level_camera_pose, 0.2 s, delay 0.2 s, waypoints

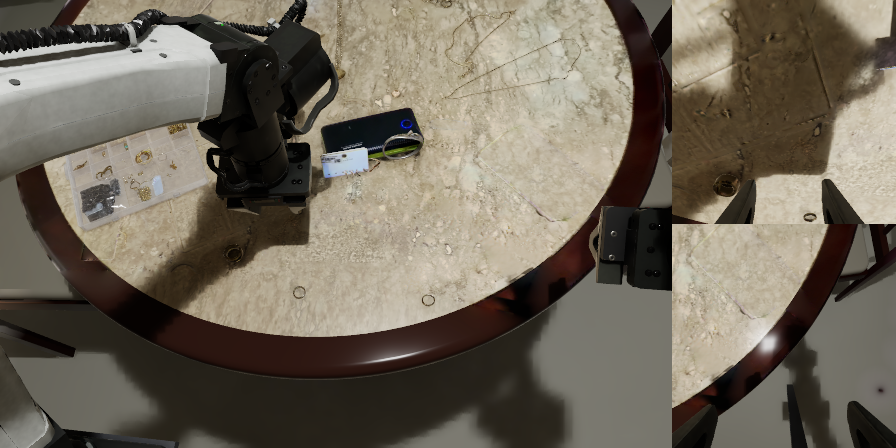R 275 446 192, 6 88 48, 99 -1 -11, 89. L -113 518 292, -2 100 2, 100 2 1, 44. Camera 568, -6 89 45, 100 7 0
R569611298506588548599499489089 L472630323498600502600502501044

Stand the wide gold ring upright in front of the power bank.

R569611298506587548599499489090 L460630314497595468600500491043
